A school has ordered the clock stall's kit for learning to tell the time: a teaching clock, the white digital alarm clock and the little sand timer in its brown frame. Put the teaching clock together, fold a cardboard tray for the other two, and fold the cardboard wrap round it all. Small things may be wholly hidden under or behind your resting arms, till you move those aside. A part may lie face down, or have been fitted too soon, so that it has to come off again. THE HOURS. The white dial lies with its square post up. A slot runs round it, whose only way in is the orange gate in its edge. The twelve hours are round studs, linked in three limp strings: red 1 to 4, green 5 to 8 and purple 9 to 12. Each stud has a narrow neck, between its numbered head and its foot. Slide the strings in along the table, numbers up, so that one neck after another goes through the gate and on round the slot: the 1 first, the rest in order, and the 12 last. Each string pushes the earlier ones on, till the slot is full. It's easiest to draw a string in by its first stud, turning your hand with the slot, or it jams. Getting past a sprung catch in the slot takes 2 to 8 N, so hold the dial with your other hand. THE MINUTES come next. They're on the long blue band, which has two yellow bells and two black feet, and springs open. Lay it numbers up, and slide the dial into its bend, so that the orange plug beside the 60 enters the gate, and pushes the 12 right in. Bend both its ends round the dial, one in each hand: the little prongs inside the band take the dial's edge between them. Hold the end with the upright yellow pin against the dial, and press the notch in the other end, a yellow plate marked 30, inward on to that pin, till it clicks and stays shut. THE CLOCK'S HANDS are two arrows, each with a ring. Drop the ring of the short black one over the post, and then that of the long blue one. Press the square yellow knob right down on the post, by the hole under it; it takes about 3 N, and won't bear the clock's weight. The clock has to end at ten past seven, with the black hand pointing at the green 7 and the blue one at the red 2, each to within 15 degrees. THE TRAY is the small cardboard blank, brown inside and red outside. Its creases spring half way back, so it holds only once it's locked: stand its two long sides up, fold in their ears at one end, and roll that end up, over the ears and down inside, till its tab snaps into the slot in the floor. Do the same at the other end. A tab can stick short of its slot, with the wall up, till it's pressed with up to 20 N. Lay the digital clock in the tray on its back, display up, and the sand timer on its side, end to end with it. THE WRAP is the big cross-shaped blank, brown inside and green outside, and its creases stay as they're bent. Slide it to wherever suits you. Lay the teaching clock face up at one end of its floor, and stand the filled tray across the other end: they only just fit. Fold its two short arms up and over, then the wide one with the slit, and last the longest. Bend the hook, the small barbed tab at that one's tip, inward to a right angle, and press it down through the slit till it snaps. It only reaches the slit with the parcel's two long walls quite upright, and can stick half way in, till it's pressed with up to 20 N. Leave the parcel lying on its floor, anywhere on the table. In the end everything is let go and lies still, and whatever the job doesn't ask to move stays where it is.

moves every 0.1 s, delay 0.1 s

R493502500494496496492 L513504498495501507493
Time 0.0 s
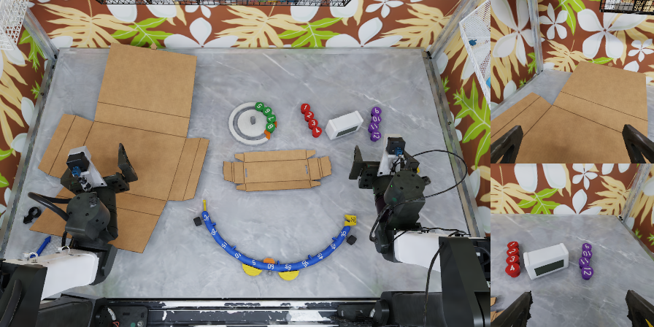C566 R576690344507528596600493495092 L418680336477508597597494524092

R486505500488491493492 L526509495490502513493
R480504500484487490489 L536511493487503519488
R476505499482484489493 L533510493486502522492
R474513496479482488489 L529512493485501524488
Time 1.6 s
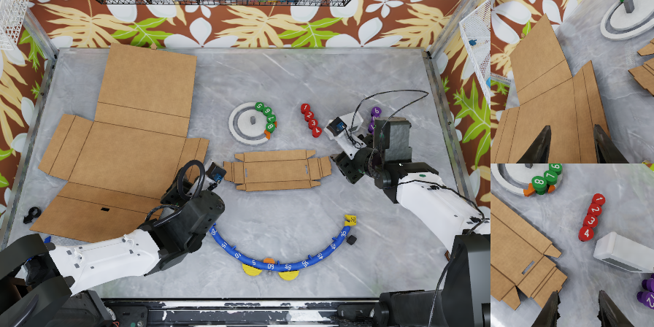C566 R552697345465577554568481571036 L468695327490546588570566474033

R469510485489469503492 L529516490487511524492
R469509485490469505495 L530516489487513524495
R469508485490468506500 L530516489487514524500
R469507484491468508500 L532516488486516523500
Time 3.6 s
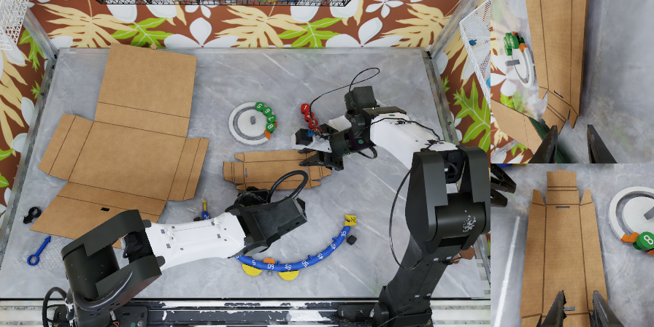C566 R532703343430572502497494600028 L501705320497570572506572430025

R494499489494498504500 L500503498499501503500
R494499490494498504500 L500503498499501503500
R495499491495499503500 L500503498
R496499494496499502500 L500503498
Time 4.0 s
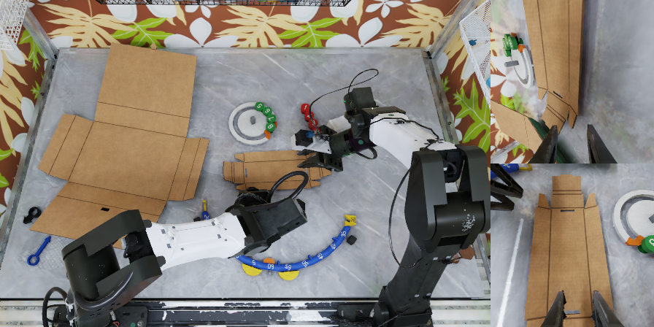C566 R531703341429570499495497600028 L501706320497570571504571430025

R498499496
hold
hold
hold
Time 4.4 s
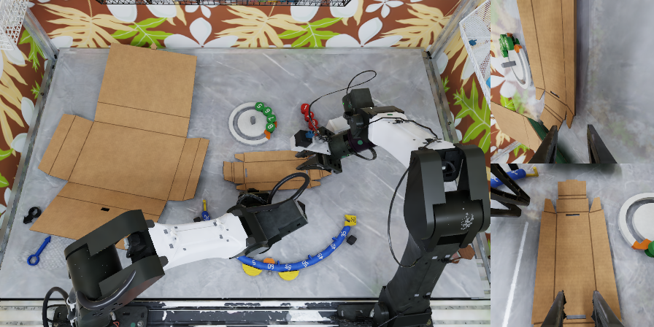C566 R530703340428569497495500600028 L501706320496570571503571430025

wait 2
R502515501 L501508504
R503529502 L502517507500499499500
R503533501 L503519509
R503529499 L503515509
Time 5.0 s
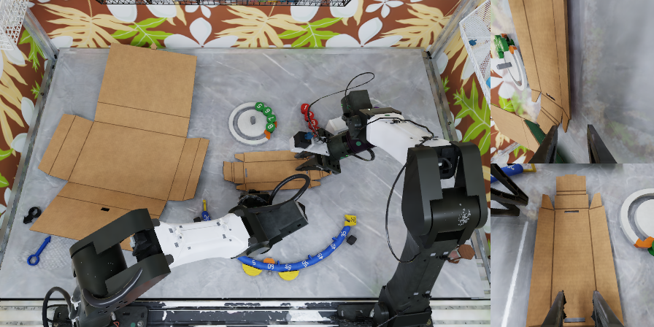C566 R530709340428569495494501600028 L501711320495571570501570429025

R502518501 L503506512501499497500
R502511503503500500500 L501501515501499496500
R502508501 L500501517501499497500
R502507499 L499502519
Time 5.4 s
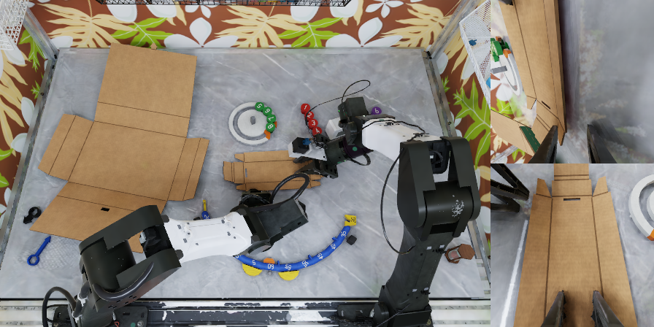C566 R530712341428569496494499600028 L502712323496570571502571430025

R502507498 L500501516
R503507497 L500501513
R503507497 L500503509
R503507497 L501504508
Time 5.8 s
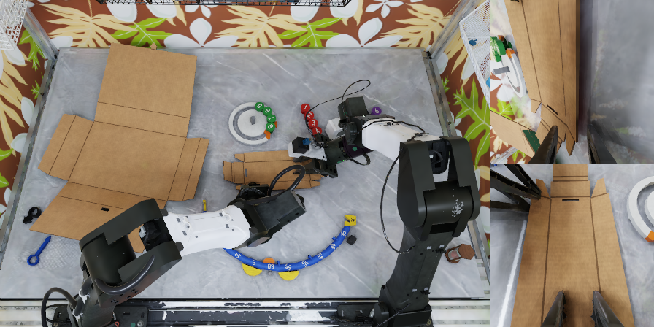C566 R530712341427568497494498600028 L502712326496570571502571430025

R503507497 L501505508500499498489
R504507497 L500506508500499498489
R504507497 L499505507500499498491
R504507497499500497500 L499503507
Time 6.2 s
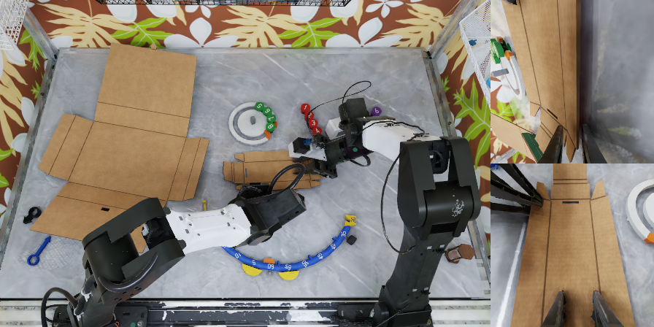C566 R530712341426567497494498600028 L502713327496570571502571430013

R504507497499500496500 L499502506
R504506497499500497500 L499502505
R504506497499500497500 L499502505
R504506497499500497500 L499502505
R504506497499500496500 L499502505
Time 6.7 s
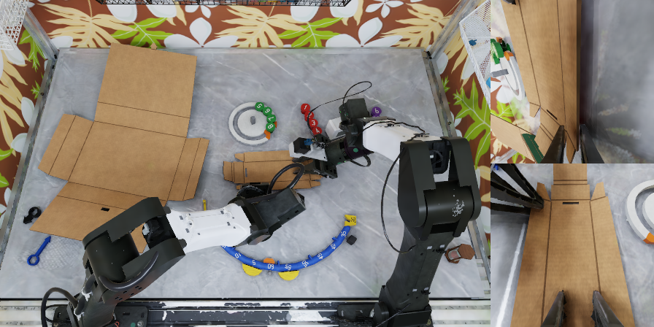C566 R530712341425566497495498600028 L502713327496570571503571430011

R504506497499500496500 L499502503
R504506497499500496500 L499502501
R504506497499500496500 L499502501
R504506497499500496500 L499502500
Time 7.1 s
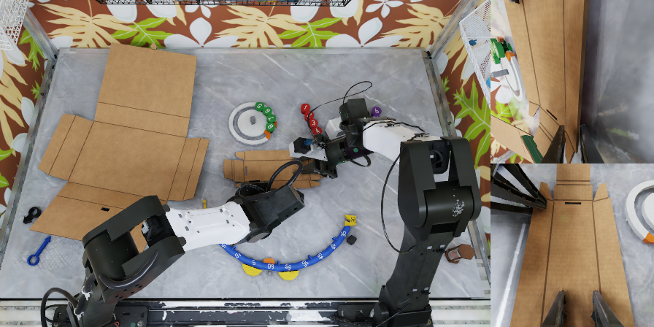C566 R530712341425566498495498600028 L502713328497570571504571430011

R504500497498500496500 L499502500500500500489
R504493497498500496500 L498502499500500501489
R504481496498500496500 L498498500492500500494
R504469496498500496500 L498499498482499498500
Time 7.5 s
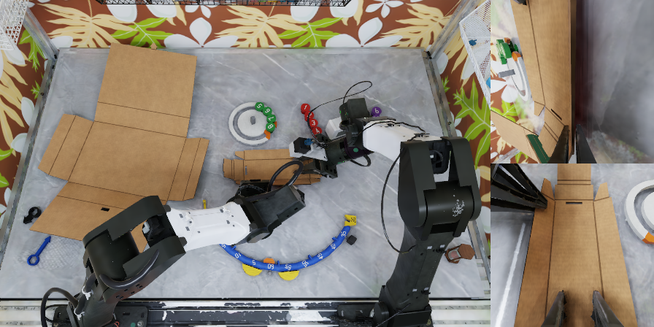C566 R530712341426567497495499600028 L502712330496568574503574432002

R503458498 L498499497474500498500
R500447502 L497497495471500498500
R497450504503500502500 L499497485470500500500
R496458503503500503500 L501498475470501501499
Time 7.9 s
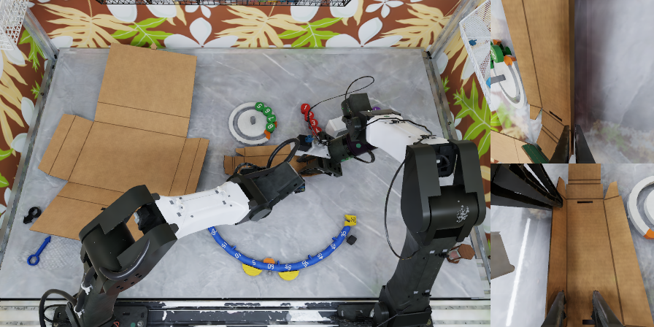C566 R532706340430571495495502600028 L503710333500582557507557418002

R502468499496501504516 L503501466469502502499
R507472498490501505516 L502503463468502503499
R511473497486501506525 L500504463467502503499
R514478494482502507517 L499503463467501503499
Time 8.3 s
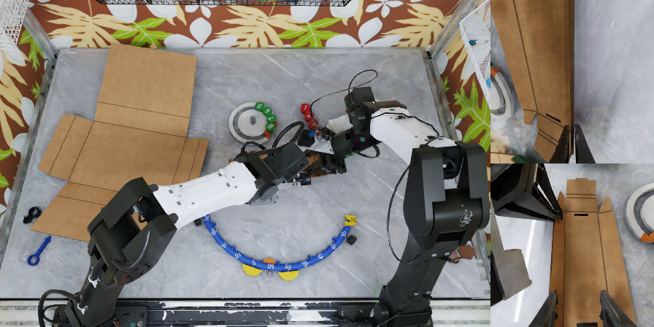C566 R535702339431571489495511599055 L507709329502594533507533406002

R508482491484501507509 L495503467474501503499
R504480489485501508517 L496503466475501503499
R502478491486501508517 L496503466476501503499
R503477494487502508509 L498502470477501502499
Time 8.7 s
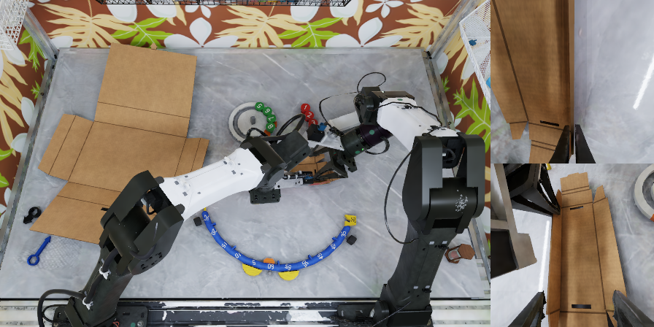C566 R539702336430568478495525597076 L508710325502599517506517402002

R501479497490502508500 L497501473482501502499
R501479497491503507517 L495501475486502503499
R500479497491503507517 L496501476488502503499
R501479499491503507509 L495501478490502503499
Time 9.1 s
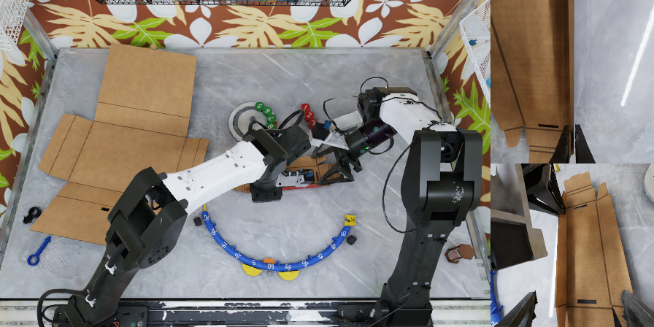C566 R541702335430565472495535594092 L508710324504599509507509401002

R502479499490503507500 L496501479491502503499
R501480500492503507500 L495501479491502503499
R498480500494503507500 L494501482492502504499
R496480501497503506500 L494501486494501504499
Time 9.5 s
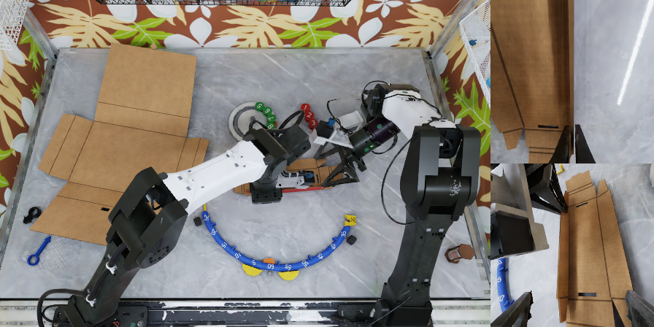C566 R543702333429561466494543590093 L508710321503600504507503400002

R495480503498503506500 L495501491496501503499
R495481504499504506500 L496501494
R495482505500504505500 L498501498
R495485504500504505500
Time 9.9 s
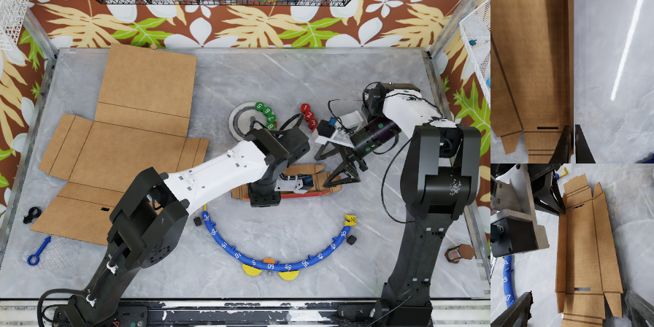C566 R543700333427559466494544590093 L507710319501600500506500400002

R496488503500502503500
R498491503
R499494502
R500497500
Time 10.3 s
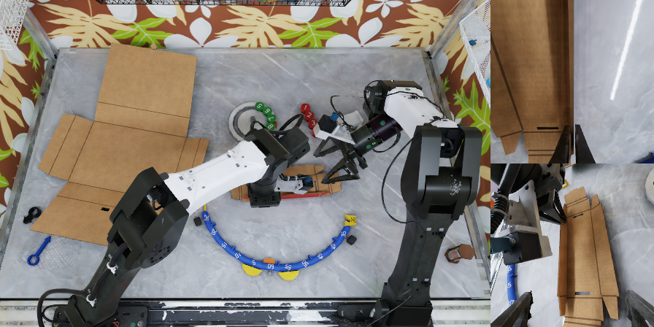C566 R542697334425557467494544590093 L507710319501600500506500400002

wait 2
R498511500501499499500 L500501501
R496523501501497499500 L500503501
R496529501501497499500 L500504501500500501499
R498534501 L500505501
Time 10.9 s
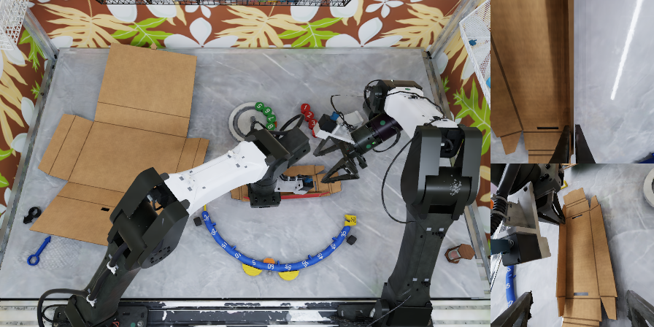C566 R542698335424557468494543590093 L507710319501600501506500400002

R498535499 L500505501
R498532498 L500505501
R499525494 L500505501
R499520490 L500505501
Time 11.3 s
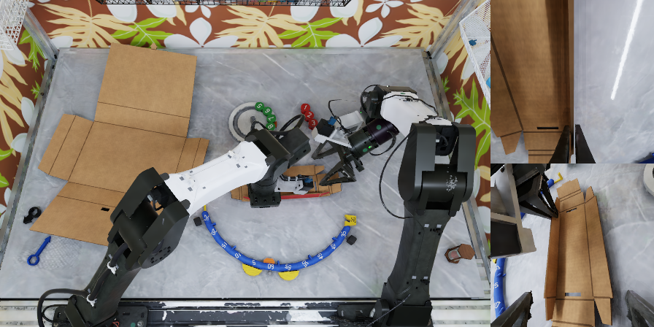C566 R542704335424557468494543590093 L507710319501600501506500400002

R499516488 L500505501
R499512489 L500505500
R499505492505498499500 L500505500
R500499494508498499500 L500504501
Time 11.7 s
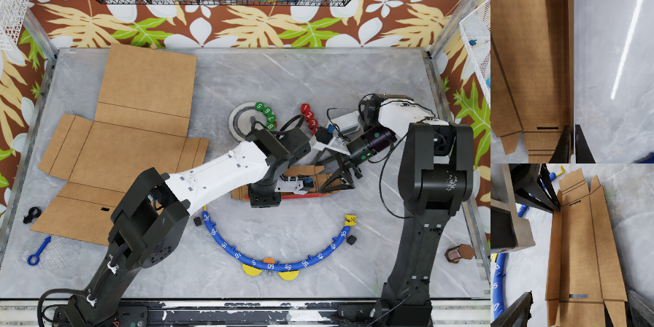C566 R542707332424556467494545589093 L507710319501600500506500400002

R500499493514498499500 L500504501
R500501491518498499500 L500504500
R500505492519498500500 L500504501
R500509494517498500500 L500504501
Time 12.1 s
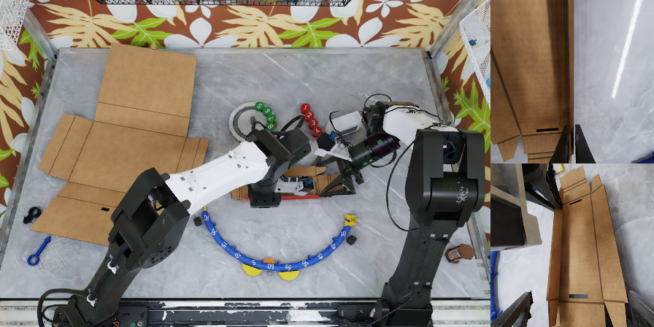C566 R542706329424561477495528596093 L507710319500600500504500400002

R499513496515498500500 L500504501499497500499
R499514496515498500500 L499504501499497500499
R499515496515498500500 L499504501499496500499
R499514497515498500500 L499504501500496500499
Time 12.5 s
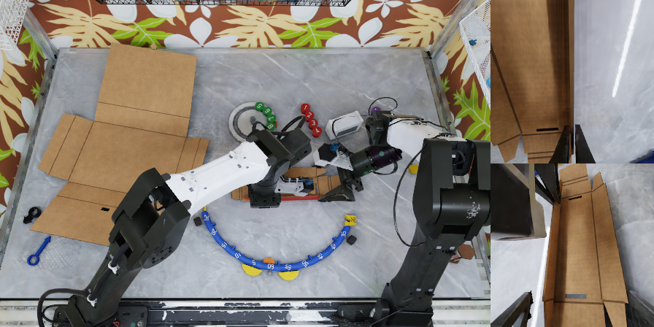C566 R542709329424564486494515599093 L507710318500600500503500400002

R499515498514498501500 L500504501500496500499
R499515498514499501500 L499504501500496500499
R499514500510499500500 L499504501500496500499
R499511501506499499500 L499504502500496500499
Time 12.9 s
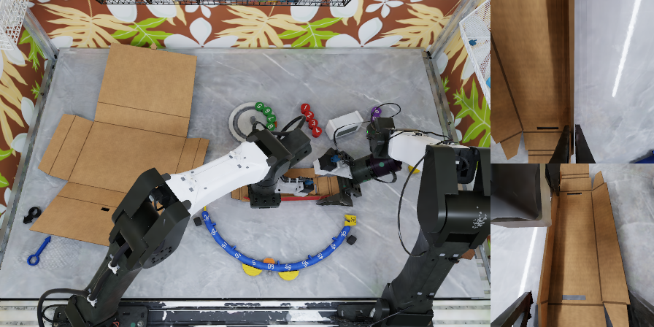C566 R542712328423563494494501600093 L507710318500600500503500400002

R499511503503499498500 L499504502500496500499
R499511504502499498500 L499504502500496500499
R499512503502499498482 L499504502500496500499
R499513501501499498482 L499504502500497500499
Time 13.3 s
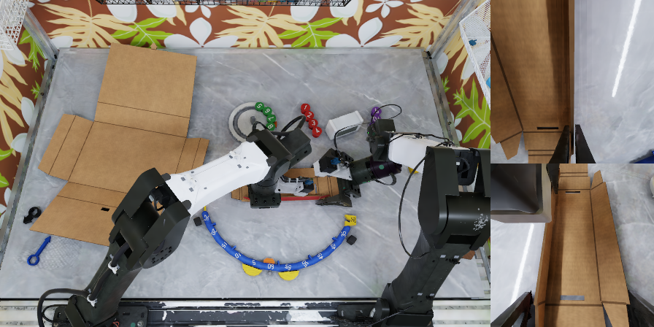C566 R542712329423564496494499600085 L507710318500600500503500400002

R499513498500499498482 L499504502500497500499
R500513494498499498488 L499504502500497500499
R500514494497500498487 L499504501
R500513496499500498494 L499504501
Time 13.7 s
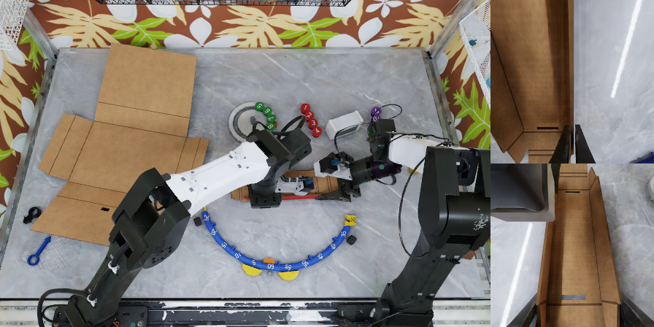C566 R542712329423563496493498600067 L507710318500600500505500400002

R499513497 L500504500
R500513499 L500504500
R500512499 L500504500
R500512499 L499504501
